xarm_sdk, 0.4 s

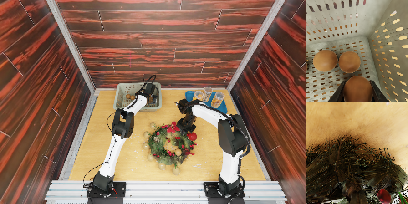R 296 -124 67, -18 16 -97, -61 -79 -2, 0. L 602 78 41, 59 -13 -79, -18 -98 3, 38. Camera -126 55 892, 64 1 -77, 0 -100 -1
right.set_servo_cartesian([296.2, -124.1, 67.3, -178.9, 13.7, -37.4])
right.set_gripper_position(0)
left.set_servo_cartesian([601.6, 77.7, 41.1, 178.0, -37.5, -9.4])
left.set_gripper_position(347)

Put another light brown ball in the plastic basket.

right.set_servo_cartesian([297.1, -129.3, 37.8, -181.0, 12.7, -37.4])
right.set_gripper_position(5)
left.set_servo_cartesian([605.2, 81.5, 37.7, 177.9, -37.7, -8.6])
left.set_gripper_position(294)
